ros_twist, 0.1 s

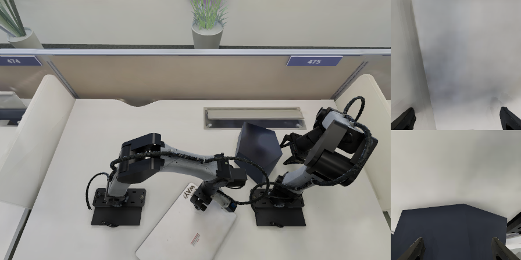R 162 -355 70, -4 43 -90, -100 1 5, 73. L 0 -23 24, -15 17 -97, -80 56 22, 93. Camera -179 8 831, 52 0 -86, 0 -100 0

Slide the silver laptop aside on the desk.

right_twist: {linear: {x: 0.000, y: 0.000, z: 0.000}, angular: {x: 0.01, y: -0.04, z: 0.00}}
right_gripper: {position: 0.073}
left_twist: {linear: {x: -0.055, y: 0.056, z: 0.012}, angular: {x: 0.23, y: 0.22, z: -0.02}}
left_gripper: {position: 0.093}
